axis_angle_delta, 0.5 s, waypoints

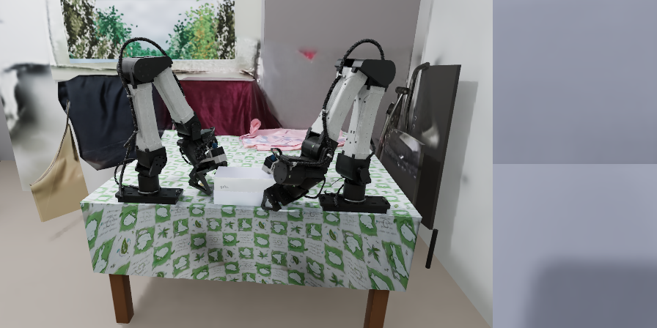R -8 -77 14, 49 54 -68, 77 -64 5, 86. L 63 104 21, -43 -63 -65, -81 59 -4, 86. Camera -919 -71 440, 94 8 -32, 9 -100 0

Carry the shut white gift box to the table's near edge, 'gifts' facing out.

right position: 0.4 0.6 1.0; rotation: 0.91 -0.17 -0.38 4.0; gripper: 8.6
left position: -0.8 0.4 0.2; rotation: 0.21 0.95 -0.23 2.3; gripper: 8.6
